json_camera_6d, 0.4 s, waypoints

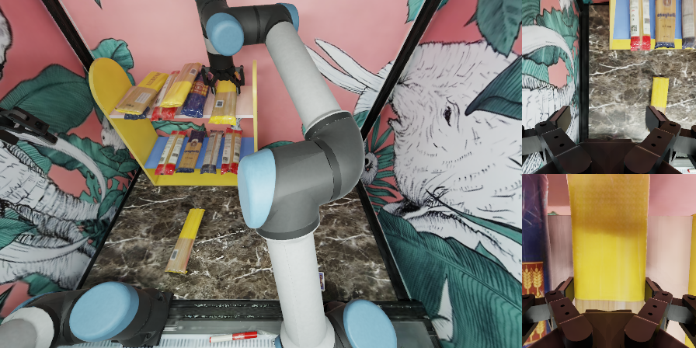R -126 -298 721, -1 49 87, 100 0 1, 74. L -528 -77 458, -1 41 91, 100 1 0, 85. Camera 798, 1 -63 -77
{"right": {"position": [-0.126, -0.298, 0.721], "rotation": [-0.009, -0.869, 0.494, 1.000, -0.003, 0.011], "gripper": 0.074}, "left": {"position": [-0.528, -0.077, 0.458], "rotation": [0.007, -0.911, 0.413, 1.000, 0.009, 0.003], "gripper": 0.085}}

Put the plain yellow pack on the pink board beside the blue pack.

{"right": {"position": [-0.126, -0.300, 0.715], "rotation": [-0.008, -0.871, 0.491, 1.000, -0.003, 0.011], "gripper": 0.085}, "left": {"position": [-0.528, -0.077, 0.458], "rotation": [0.008, -0.911, 0.413, 1.000, 0.010, 0.003], "gripper": 0.085}}
